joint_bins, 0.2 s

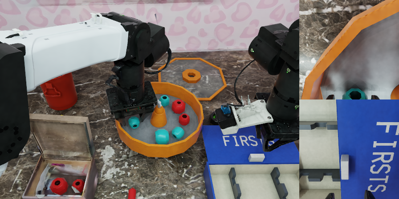R joints 16 87 68 -71 0 -72, 249 -238 117, 0 0 -100, 100 -6 0, 33. L joints -39 127 111 -70 -4 -51, 357 35 77, 10 1 -100, 22 -98 2, 37. Camera -56 19 543, 71 -4 -70, -6 -100 0

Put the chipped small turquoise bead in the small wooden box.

128 128 128 128 128 128 85 128 128 128 128 128 128 97
